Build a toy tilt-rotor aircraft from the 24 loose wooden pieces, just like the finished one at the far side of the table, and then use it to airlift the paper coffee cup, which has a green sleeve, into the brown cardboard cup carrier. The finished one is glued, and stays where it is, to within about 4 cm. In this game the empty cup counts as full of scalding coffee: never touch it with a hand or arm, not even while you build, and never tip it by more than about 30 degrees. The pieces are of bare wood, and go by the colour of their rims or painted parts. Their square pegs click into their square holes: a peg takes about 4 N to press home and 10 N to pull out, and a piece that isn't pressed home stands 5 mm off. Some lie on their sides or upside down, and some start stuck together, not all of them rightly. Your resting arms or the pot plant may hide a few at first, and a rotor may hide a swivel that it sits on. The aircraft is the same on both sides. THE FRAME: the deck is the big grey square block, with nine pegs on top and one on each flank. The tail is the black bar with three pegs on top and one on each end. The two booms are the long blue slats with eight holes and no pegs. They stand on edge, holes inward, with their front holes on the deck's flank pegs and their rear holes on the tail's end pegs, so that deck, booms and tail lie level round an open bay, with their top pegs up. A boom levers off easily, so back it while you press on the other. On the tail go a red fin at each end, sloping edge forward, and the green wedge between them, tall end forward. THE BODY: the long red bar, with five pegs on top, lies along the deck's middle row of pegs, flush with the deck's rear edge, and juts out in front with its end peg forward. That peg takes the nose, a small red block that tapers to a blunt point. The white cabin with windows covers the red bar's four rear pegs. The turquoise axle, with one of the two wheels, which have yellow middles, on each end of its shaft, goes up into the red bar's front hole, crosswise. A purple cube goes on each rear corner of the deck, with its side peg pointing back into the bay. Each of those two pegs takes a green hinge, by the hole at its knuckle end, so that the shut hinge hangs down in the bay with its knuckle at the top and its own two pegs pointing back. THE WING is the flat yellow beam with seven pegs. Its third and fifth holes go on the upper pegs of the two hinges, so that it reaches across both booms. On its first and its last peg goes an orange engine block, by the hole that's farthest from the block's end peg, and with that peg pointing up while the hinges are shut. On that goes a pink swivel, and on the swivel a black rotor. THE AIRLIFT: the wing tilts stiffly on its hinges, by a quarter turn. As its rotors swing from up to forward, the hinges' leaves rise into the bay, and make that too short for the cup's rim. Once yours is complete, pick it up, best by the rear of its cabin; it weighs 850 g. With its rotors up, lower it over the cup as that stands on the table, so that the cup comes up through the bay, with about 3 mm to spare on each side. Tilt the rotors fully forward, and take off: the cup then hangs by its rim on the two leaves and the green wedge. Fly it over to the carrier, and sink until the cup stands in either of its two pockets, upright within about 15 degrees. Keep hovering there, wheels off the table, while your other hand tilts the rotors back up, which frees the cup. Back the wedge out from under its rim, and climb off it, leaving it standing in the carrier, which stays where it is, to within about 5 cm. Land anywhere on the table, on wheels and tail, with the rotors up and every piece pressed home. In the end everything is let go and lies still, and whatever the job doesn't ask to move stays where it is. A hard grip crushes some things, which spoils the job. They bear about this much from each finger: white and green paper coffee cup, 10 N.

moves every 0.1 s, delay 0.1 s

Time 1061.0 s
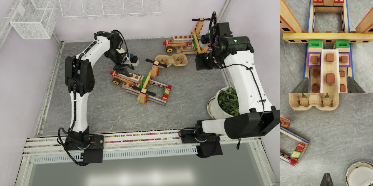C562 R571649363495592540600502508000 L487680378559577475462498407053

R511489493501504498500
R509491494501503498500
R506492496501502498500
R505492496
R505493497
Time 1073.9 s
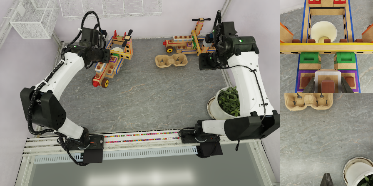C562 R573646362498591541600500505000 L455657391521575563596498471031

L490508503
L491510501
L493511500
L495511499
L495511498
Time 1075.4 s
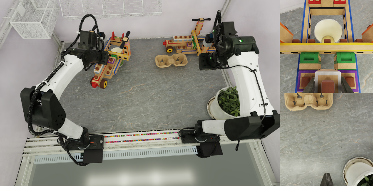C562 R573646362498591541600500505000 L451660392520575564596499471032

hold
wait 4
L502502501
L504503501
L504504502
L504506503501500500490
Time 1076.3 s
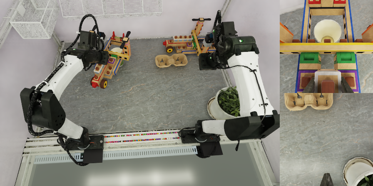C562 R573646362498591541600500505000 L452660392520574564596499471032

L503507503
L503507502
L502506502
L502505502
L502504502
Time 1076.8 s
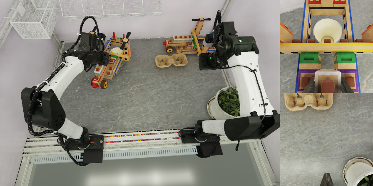C562 R573646362498591541600500505000 L452662392521574564596499471032

L503503502
L502502502
L502502502
L502502502
L502502501
L502502501
L502502501
L501502501
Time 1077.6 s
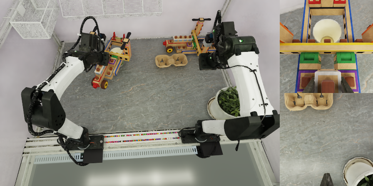C562 R573646362498591541600500505000 L452662392521573565595499470032

L500502502
L500502502
L499502502
L497503503
L497505504
L497506504
L499509503
L499510502
L498512501
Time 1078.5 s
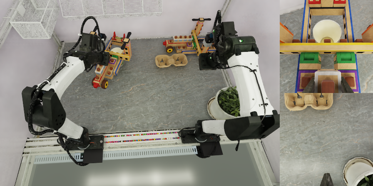C562 R573646362498591541600500505000 L452663393521573565596499470032

L498513501
L498513501
L498513502
L498512502
L498511502
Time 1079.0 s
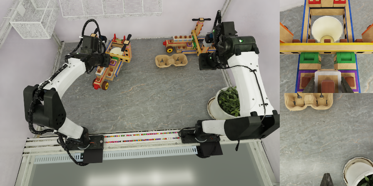C562 R573646362498591541600500505000 L452667393521573565596499470032

L498509502
L498506502
L498504501
L498504501
L498504501
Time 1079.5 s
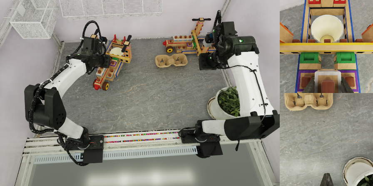C562 R573646362498591541600500505000 L453668393521573565596499470032

L498505500
L498504500
L498503500
L498502501
L498500501
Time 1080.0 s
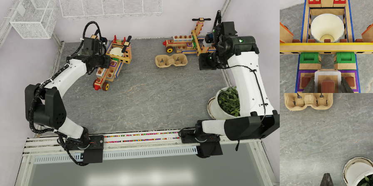C562 R573646362498591541600500505000 L452669393521574564596499471032

hold
hold
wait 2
L500501499
L499502497
L499503496
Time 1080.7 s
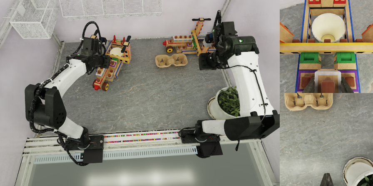C562 R573646362498591541600500505000 L452669393520574565596499471032

L499502494
L499501496
L500498498
L500497499
L500497500
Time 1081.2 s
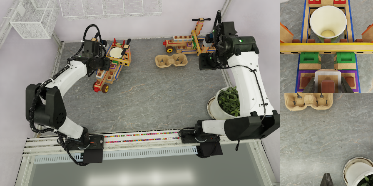C562 R573646362498591541600500505000 L451673392520575563596499471032

L500496500
L500495499
L501493500
L501493500
L501494499
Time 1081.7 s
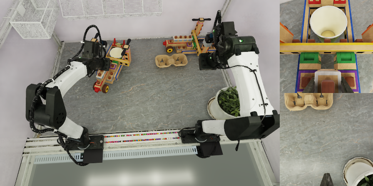C562 R573646362498591541600500505000 L451673392520575564596499471032

L500494499
L500494499
L500494499
L500500499
L500506500
L500509500
L500509500
L502509501
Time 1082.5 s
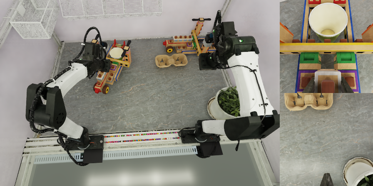C562 R573646362498591541600500505000 L451676391520574564596499471032

L504510501501501499490
L504512502
L504515502
L503516500
L502517499
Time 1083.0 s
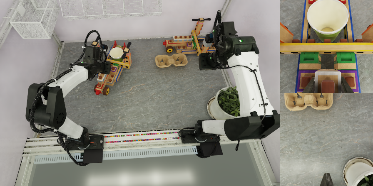C562 R573646362498591541600500505000 L451680391521573565595499470032

L502515499
L502514499
L502513500
L502513499
L502515499
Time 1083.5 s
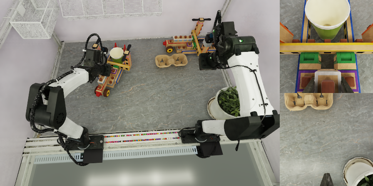C562 R573646362498591541600500505000 L451682390521573565595499470032

L502515500
L502513501
L503510501
L503510501
L502510501
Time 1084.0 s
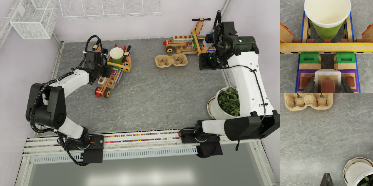C562 R573646362498591541600500505000 L451684389521572566595499470032

L502511500
L502511500
L502510500
L502507499
L502503500
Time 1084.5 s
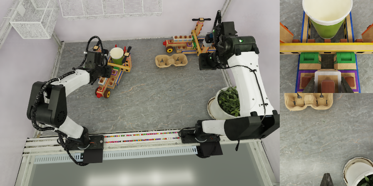C562 R573646362498591541600500505000 L451686389521574564595499470032

hold
L501498501
hold
R492502513502498503500
R484504525504495506500
R481505530504494506500
R476505535506492508500
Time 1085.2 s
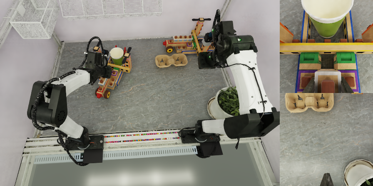C562 R572648366496591541600502506000 L451687389521574564595499470032

R471504537507491510500
R467503540508490511500
R464504541508489512500
R462503542509488512500
R462501541510488512500
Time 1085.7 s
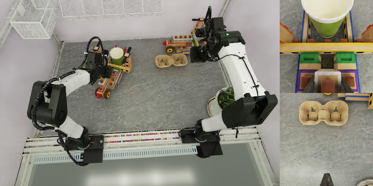C562 R563652380483588544598512515000 L451687389521574564595499470032

R460500540510487513500
R459500539510487513500
R458500539511486513500
R456499538511486513500
R455498537512485513500
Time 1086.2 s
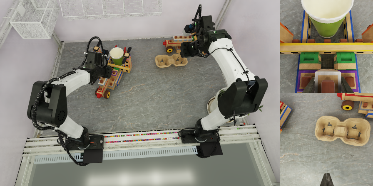C562 R549657394465581547593524528000 L451687389521574564595499470032

R454499535512485513500
R453498533512484514500
R451498532512483514500
R452498529512483514500
R450498527512483514500
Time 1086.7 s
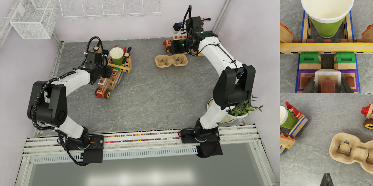C562 R537662404449573546585533542000 L451687389521574564595499470032

R449496525513482515500
R452495522513483514500
R451495520513482514500
R450496518514481515500
R454494515513483514500
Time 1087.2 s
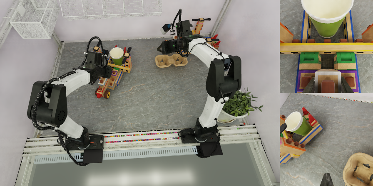C562 R522668411433562542572540557000 L451687389521574564595499470032

R453497511513482514500
R451498508513480514500
R457496506512482513500
R455499502512481513500
R454500499513480514500
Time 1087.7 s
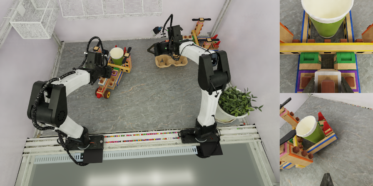C562 R507675414419548533555544572000 L451687389521574564595499470032

R460496499512482513500
R461498496511483512500
R465496495511484511500
R467494494511485511500
R469496494510486510500
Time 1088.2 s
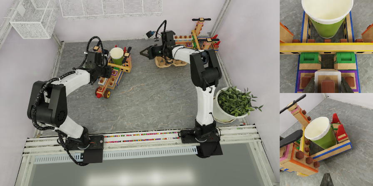C562 R496679414410537523539543581000 L451686390521574564595499470032

R476494494508489508500
R479493496506491506500
R481491497505493505500
R481492498505494504500
R481495496504494504500
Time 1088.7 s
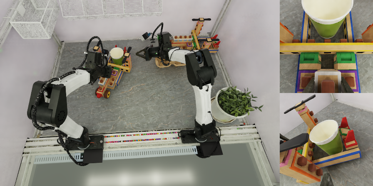C562 R492680414408533520533541585000 L451686390521574564595499470032

R481498496502495503500
R481498497502495503500
R483497497502496503500
R486496498502496503500
R489496497501497503500
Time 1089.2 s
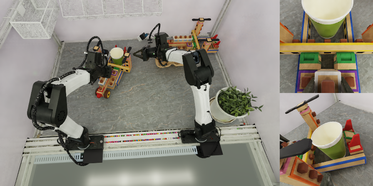C562 R488680414407532519531540586000 L451686390521574564595499470032

R491496498501497502500
R491496497501497502500
R491496497501497502500
R492497497501497502500
R493497497501497502500
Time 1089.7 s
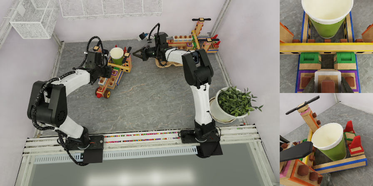C562 R487680414407531518530540586000 L451686390521574564595499470032

R495498497501497502500
R497498498
R499498499
hold
hold
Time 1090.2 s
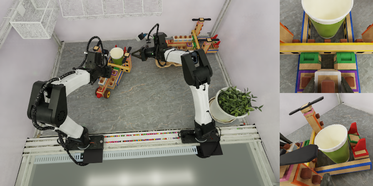C562 R486679413406529516528540587000 L451686390521574564595499470032

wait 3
R495495496501501499500
R490490491503500499500
R489490487
R492491486
R498491488502503499500
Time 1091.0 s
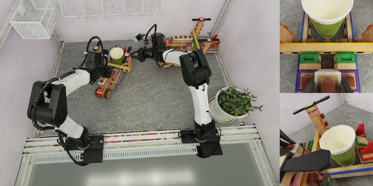C562 R482681409405530513525540588000 L451686390521574564595499470032

R502488491502504499500
R501478488507504498500
R498471483512503497500
R495469477516502497500
R490467472519499497500
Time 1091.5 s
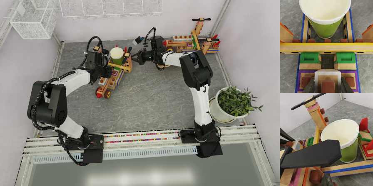C562 R483680406408533519531536588000 L452686389523574564595497469032

R488470469520498496500 L497500501
R487475468519498496500 L497501501
R489480468519498495500 L498500500
R490484469518498495500
R492488471518499495500
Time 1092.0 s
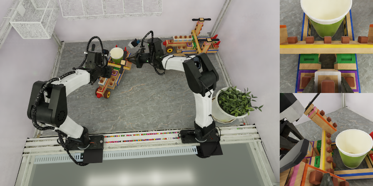C562 R478674396409532525530514594000 L451686390521574564595499470032

R494490473518499495500
R495493474518500494500
R495494475517500494500
R496497476517501494500
R497498477517501494500
